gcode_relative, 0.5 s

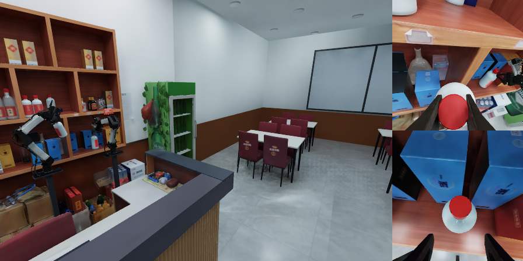R 352 -278 210, 75 6 -66, 9 -100 0, 63. L 182 142 454, 90 -32 -31, -25 -94 24, 31. Camera -2008 660 786, 61 -76 -24, -78 -62 0

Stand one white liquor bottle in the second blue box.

T1 G91 G1 X0.0 Y0.0 Z0.0 A0.0 B0.0 C0.0 S61.7
T2 G91 G1 X35.3 Y37.7 Z2.2 A-1.0 B-0.5 C12.7 S0.0
